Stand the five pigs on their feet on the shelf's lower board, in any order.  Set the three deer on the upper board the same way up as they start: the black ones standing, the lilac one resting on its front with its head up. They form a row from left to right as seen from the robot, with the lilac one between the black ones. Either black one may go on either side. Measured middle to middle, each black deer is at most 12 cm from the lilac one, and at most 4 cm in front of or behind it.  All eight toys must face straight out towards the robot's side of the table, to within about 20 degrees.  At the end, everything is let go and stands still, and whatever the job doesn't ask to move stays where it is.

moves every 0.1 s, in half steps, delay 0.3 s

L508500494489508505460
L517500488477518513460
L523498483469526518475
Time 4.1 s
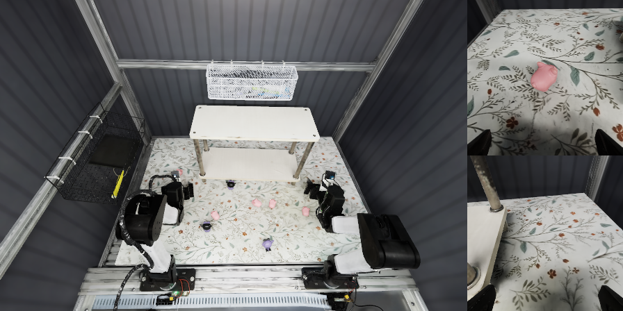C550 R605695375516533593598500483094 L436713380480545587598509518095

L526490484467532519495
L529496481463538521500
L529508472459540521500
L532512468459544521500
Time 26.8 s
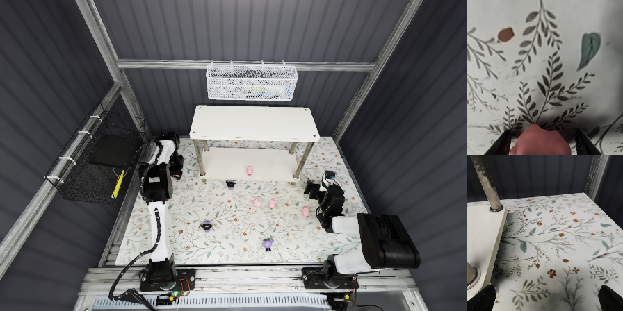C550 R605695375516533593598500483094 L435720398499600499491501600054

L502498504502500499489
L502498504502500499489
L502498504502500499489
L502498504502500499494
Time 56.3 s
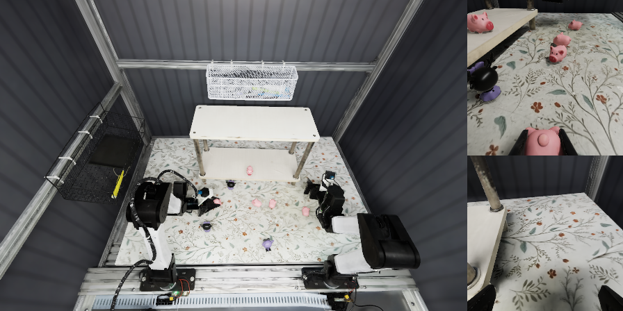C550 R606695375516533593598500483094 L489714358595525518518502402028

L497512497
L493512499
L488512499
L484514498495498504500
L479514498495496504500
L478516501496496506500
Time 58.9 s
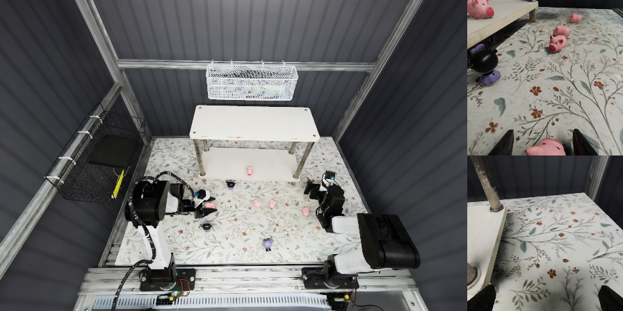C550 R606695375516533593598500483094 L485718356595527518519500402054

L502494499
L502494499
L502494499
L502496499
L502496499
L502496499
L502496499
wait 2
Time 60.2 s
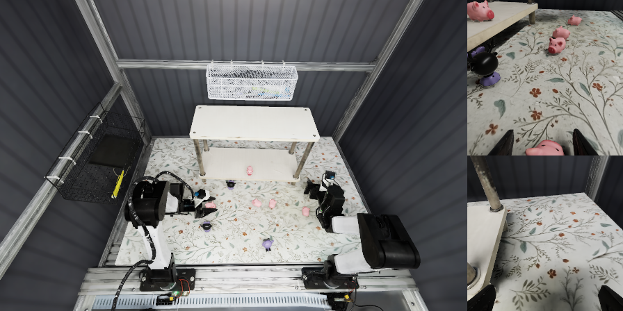C550 R606695375516533593598500483094 L485717356595526518518500402054

L500500500500500500507
hold
hold
hold
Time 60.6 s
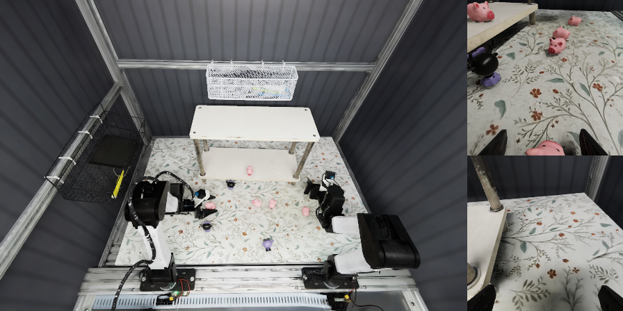C550 R606695375516533593598500483094 L485717356595526518518500402066

R471502498491492495470 L500492500
R439506497482486489470 L500484500
R429504495477484488484 L500480500
R425502494476482485500 L496466495492496506500
R430510490470484483500 L492456493483494512500
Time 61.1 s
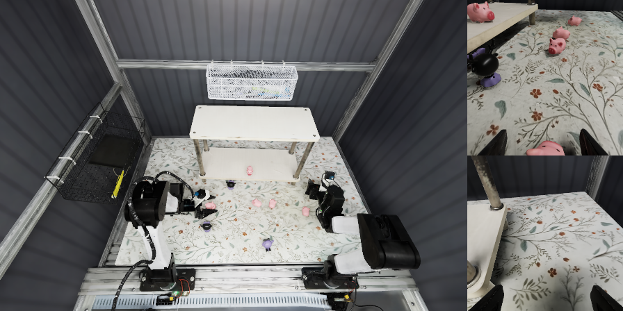C550 R602696375514536592599499486065 L485716357595526518518501402066

R440520488469486481500 L490458492480492514500
R436520485469482481500 L483478492472486521500
R435518483469482481500 L477504484463482525500
R438512484472482482500 L477516482462480528500
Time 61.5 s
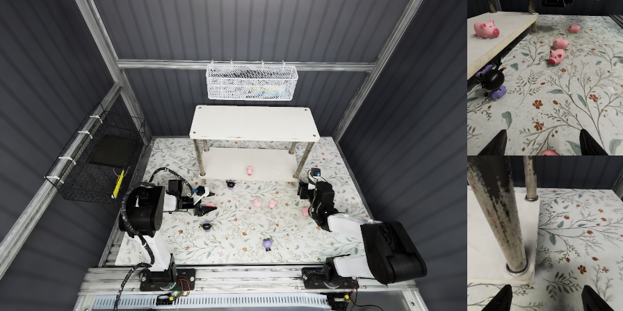C550 R587695376504544590600492499064 L485706357595526519519503402066

R432508487475480483500 L474516486461478531500
R432510485472478482500 L470514487461474531500
R438514484475478483500 L471514489465476529500
R434518481472476482500 L467512486465474529500
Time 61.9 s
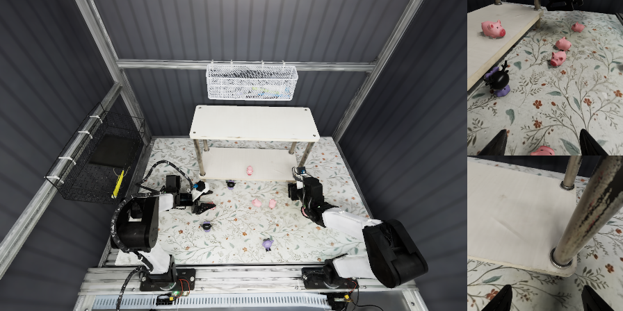C550 R577696375498554584598487511064 L483703356591536521524495403066

R431524479470474483500 L466512487464470532500
R438520480473476484500 L468512488467474528500
R434518480476474485500 L465508485468470530500
R429518475474470486500 L459508483466468531500
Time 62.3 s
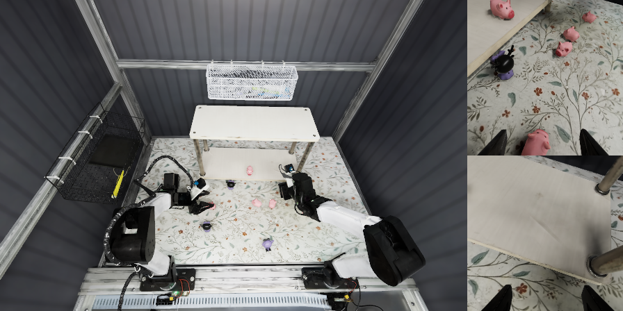C550 R563695374490563577595482527064 L479702354583550525537486408066

R437518478477474488500 L464508483471470528500
R432516476477470488500 L462504484471468528500
R429516473475468489500 L459504481472466530500
R436516474478470490500 L464504483475470527500
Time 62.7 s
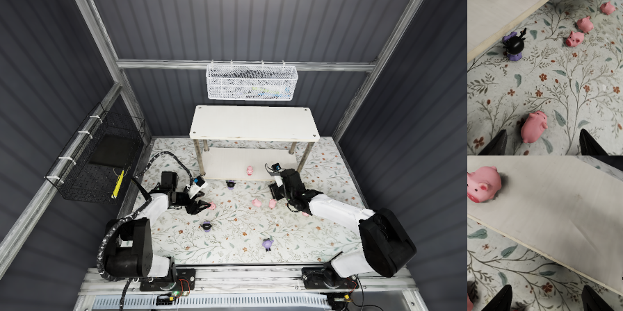C550 R552695373483570570589480541064 L475700352573561529550481416066

R430516472479468492500 L460500481476468529500
R426518468479466492500 L458500480476464529500
R432518471481468491500 L459502481477468528500
R427516469481466493500 L456498480480466529500
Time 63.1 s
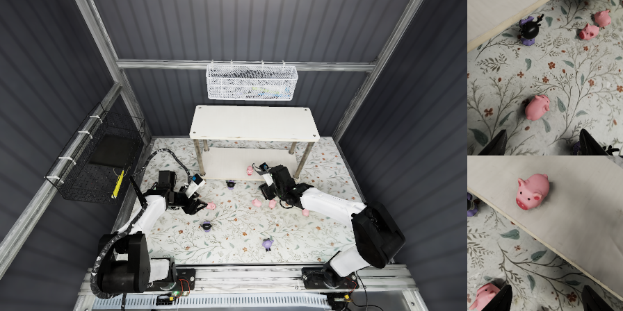C550 R542696372477575563583481552064 L471698351564570533562479424066

R425518466481464493500 L453498479480462529500
R429518469481466493500 L455498479484464527500
R424520464482462495500 L451494478486462526500
R424522462483460497500 L449494479486460528500
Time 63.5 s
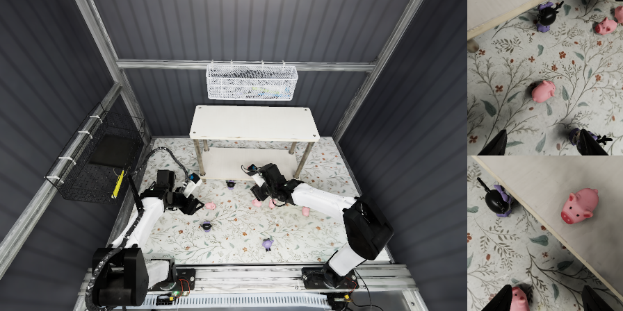C550 R529697370469579553572483567064 L465695347550579536575481437066

R426522463483462497500 L450494481486462528500
R421524461484460498500 L450490481488462527500
R418524460484458498500 L444488479490460526500
R423522460487460499500 L446490478492460526500
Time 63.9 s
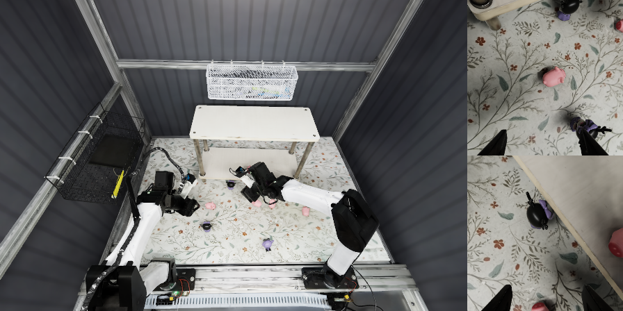C550 R516698367461582543560487579064 L460693344537584539586486450066

R421524457487458501500 L447490480494462525500
R420526455488458503500 L448490482494462525500
R424524458488460503500 L451490485495466524500
R426524459488462503500 L462492489496474520500
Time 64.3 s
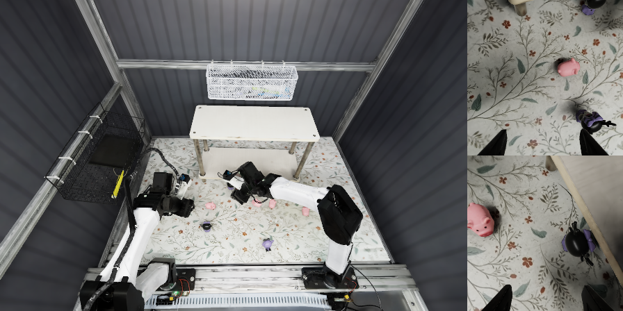C550 R503700364453582532545491589064 L455690341524588542593492465066

R436522461490464502500 L471498493497482517500
R444520464491468504500 L478500499497488512500
R455520463492472501500 L481502502497492512500
R463518466492476501500 L483500501499494512500
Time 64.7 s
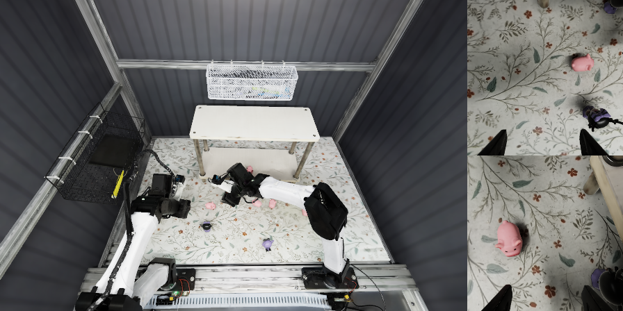C550 R491703361446581522529493595064 L451688338515589543597496476066

R469514470492480501500 L484500503499494512500
R475514474492482501500 L486500502500494509500
R478514475492484501500 L490502502498496505500
R479516477493484499500 L494504501
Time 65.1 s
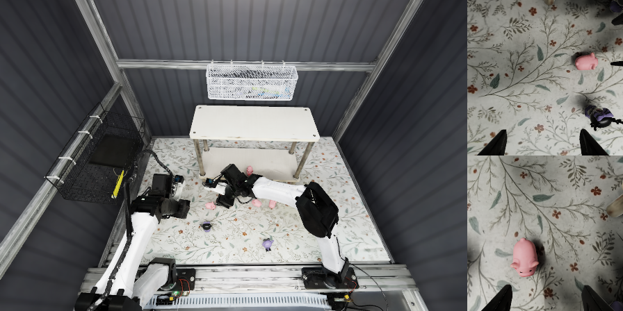C550 R485704359442580516520495598064 L450688338512590543597498478066

R478514475493484499500
R478514475494484501500
R486514473493488499500
R492514477492490497500
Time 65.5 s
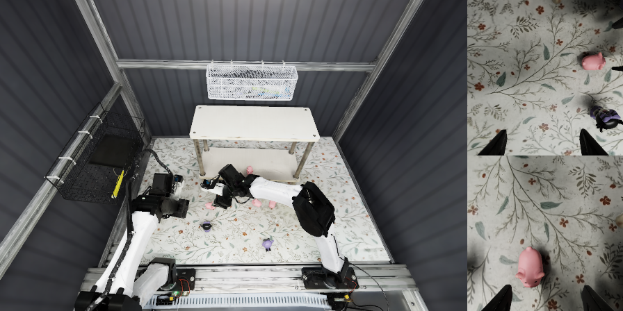C550 R481705358440579514516495599064 L449688338508590542598501479066

R495512480492492497500
R496512482493492499500
R498514481492492497500
R498514481492494497500
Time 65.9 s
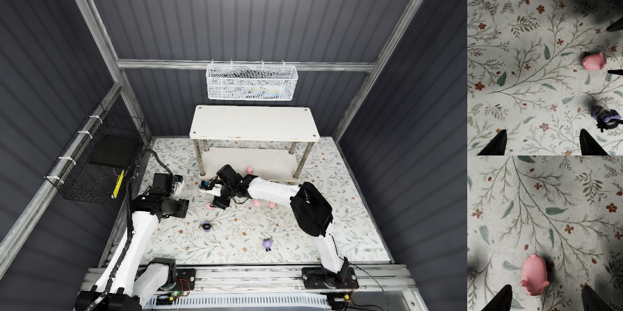C550 R480705357439579512513495599064 L449688338508590542598501479066

R499512483492494497500
R501508487495496498500
R501502493
hold
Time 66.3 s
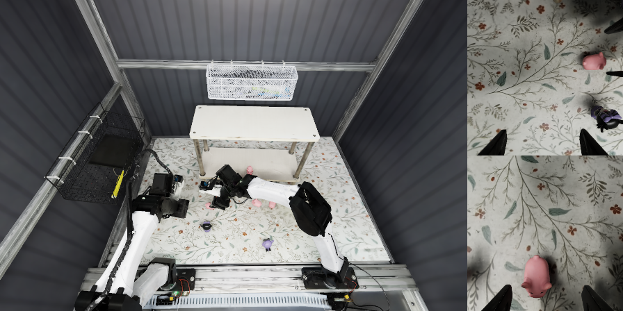C550 R480706356440579510511496599064 L449688338508590542598501479066

hold
hold
hold
R494512501
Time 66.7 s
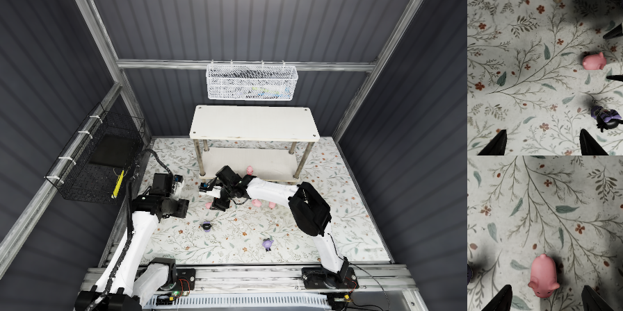C550 R480707355440580507510498600064 L449688338508590542598501479066

R488526499
R484540498
R478550501
R482542504
R484534507503504503500
R489518509503506503500
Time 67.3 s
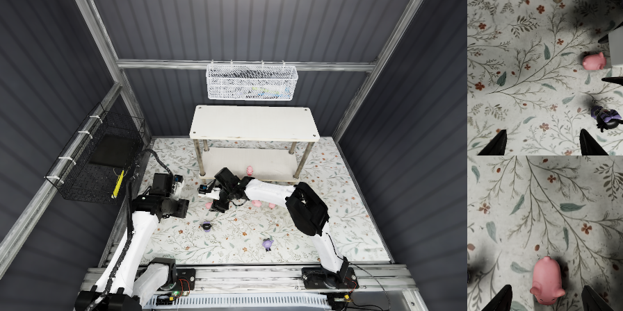C550 R478712354441580506508499600064 L449688338508590542598501479066

R491510509503506503500
R495508509503506503494
R497506508503506501494
R500508509503506501489
